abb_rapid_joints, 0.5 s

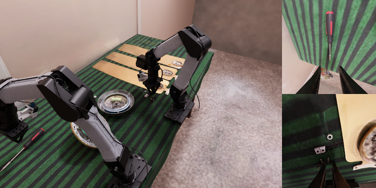R joints -6 75 36 -51 0 7, 176 -251 28, -2 0 -100, -24 -97 1, 16. L joints 20 113 96 -56 0 99, 418 386 123, 27 10 -96, -94 -18 -29, 46. Camera -240 488 700, 43 -65 -63, -83 -56 0
T_ROB_R: MoveAbsJ [-6.5,75.5,35.5,-50.8,0.3,7.4], vmax, fine, tool0;
T_ROB_R: g_MoveTo 16.4;
T_ROB_L: MoveAbsJ [20.3,113.3,96.4,-56.3,0.3,99.2], vmax, fine, tool0;
T_ROB_L: g_MoveTo 45.6;

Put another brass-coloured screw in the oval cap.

T_ROB_R: MoveAbsJ [-6.0,76.9,32.9,-46.1,0.4,8.4], vmax, fine, tool0;
T_ROB_R: g_MoveTo 15.4;
T_ROB_L: g_MoveTo 45.4;
